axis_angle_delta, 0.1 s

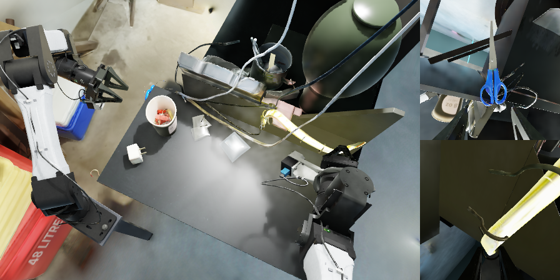R 397 -228 151, 91 5 -42, 38 35 86, 23. L 338 383 -26, 21 -90 -38, 87 35 -35, 55. Camera 65 -83 807, 31 18 -93, 50 -87 0

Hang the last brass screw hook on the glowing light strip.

right position: 0.3 0.2 -1.1; rotation: -0.08 1.00 -0.01 1.3; gripper: 1.9
left position: 0.0 0.0 0.0; rotation: 0.00 0.68 -0.73 0.1; gripper: 5.6
